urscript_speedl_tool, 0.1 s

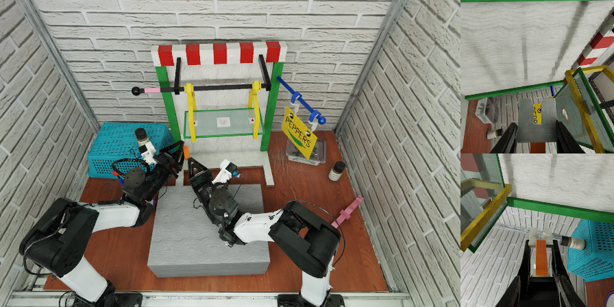R -112 644 468, -48 -16 86, 5 98 21, 38. L -154 636 531, 53 -20 82, -7 -98 -20, 37. Camera 903, 1 78 62, 100 -1 0

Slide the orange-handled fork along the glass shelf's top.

speedl(in_tool([-0.002, 0.003, 0.029, 0.00, 0.00, 0.00]), a=5) # right
rq_move(148) # right
speedl(in_tool([0.000, 0.000, 0.000, 0.00, 0.00, 0.00]), a=5) # left
rq_move(255) # left
